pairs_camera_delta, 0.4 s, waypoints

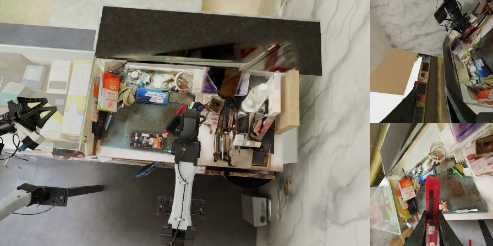R -33 -11 962, -26 -40 88, 74 50 44, 20. L -417 -53 767, 91 -40 11, 7 40 92, 50. Camera 1186, 0 -21 -98

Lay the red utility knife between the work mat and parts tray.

R: position x=+43 y=+33 z=+46 rotation rx=-6.9 ry=+5.6 rz=-12.4 grip=-20 | L: position x=+1 y=+2 z=+2 rotation rx=-0.5 ry=+0.0 rz=+0.5 grip=+1
